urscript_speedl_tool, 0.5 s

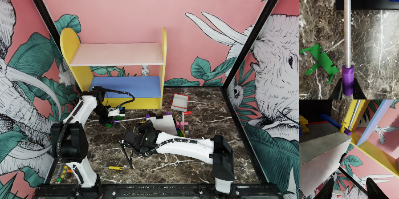R 5 667 381, 15 47 87, -41 -77 49, 50. L -223 751 456, 26 96 4, 15 0 -99, 15. Camera 878, 0 77 64, 100 0 0

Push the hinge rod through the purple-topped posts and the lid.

speedl(in_tool([0.000, 0.000, 0.000, 0.00, 0.00, 0.00]), a=5) # right
rq_move(119) # right
speedl(in_tool([0.014, -0.001, 0.004, 0.00, 0.00, 0.00]), a=5) # left
rq_move(255) # left
